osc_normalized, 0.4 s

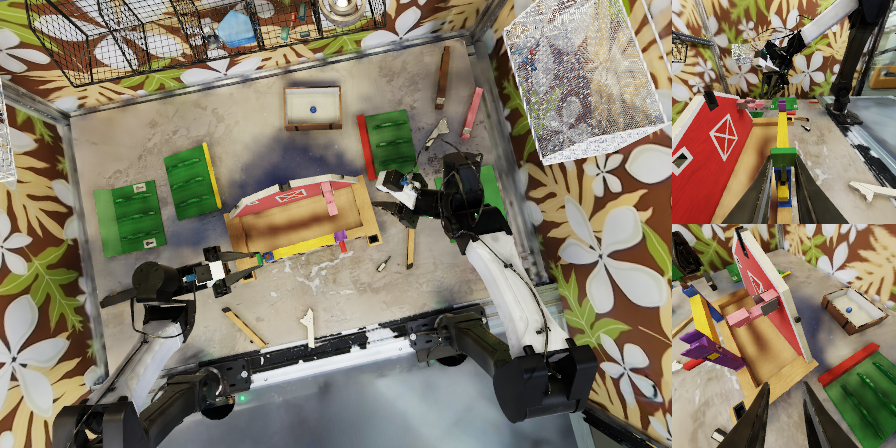R 342 -188 155, 38 74 -56, 85 -51 -10, 31. L 263 96 180, 6 -100 -3, -100 -6 -2, 23. Camera 248 -70 867, 8 -2 -100, -21 -98 0

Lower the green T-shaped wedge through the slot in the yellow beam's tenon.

[0.000, 0.000, 0.000, 0.000, 0.000, 0.000, 0.33, -0.002, -0.004, -0.042, 0.018, 0.004, 0.000, 1.00]
